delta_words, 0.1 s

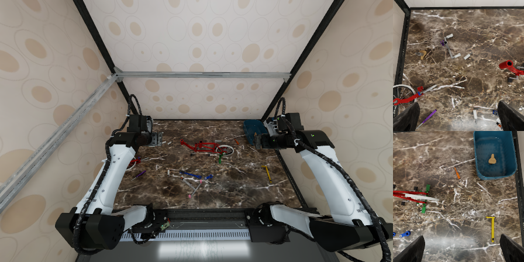R 351 508 355, -2 85 53, 100 2 1, 93. L -240 533 393, -3 79 62, 100 3 2, 93. Camera 793, 1 76 65, 100 -1 0

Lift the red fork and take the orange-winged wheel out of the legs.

R left 2 up 13 near 19 tipnear 1 tipleft 1 L right 3 up 19 near 35 tipnear 4 tipright 2
